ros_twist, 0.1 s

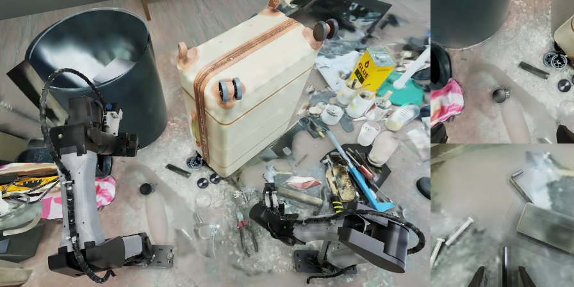R 212 -124 13, 74 7 -66, 10 -99 0, 28. L 272 352 310, 45 -2 -89, -1 -100 2, 93. Camera -87 45 932, 52 3 -86, 3 -100 -2

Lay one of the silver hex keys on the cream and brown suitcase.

right_twist: {linear: {x: 0.000, y: 0.000, z: 0.000}, angular: {x: 0.00, y: 0.00, z: 0.00}}
right_gripper: {position: 0.028}
left_twist: {linear: {x: 0.000, y: 0.000, z: 0.000}, angular: {x: 0.00, y: 0.00, z: 0.00}}
left_gripper: {position: 0.093}
